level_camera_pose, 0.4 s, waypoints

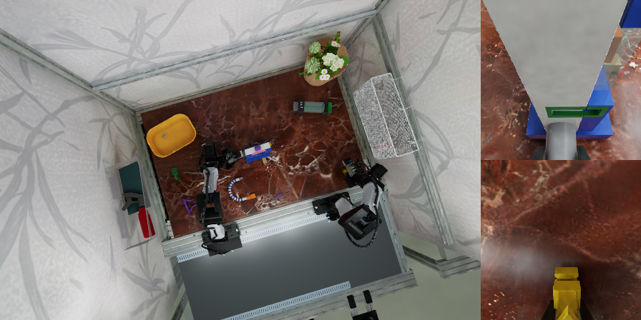R 571 1360 -9, -12 97 21, 88 0 47, 15. L -4 1336 90, 83 50 26, 30 -1 -95, 22. Camera 1378, 0 100 5, 100 0 0
R643840248488597521588500547015 L499834272583550526530499405022

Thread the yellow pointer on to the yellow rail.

R643835248488597521588500547009 L499834272583549525530498405010
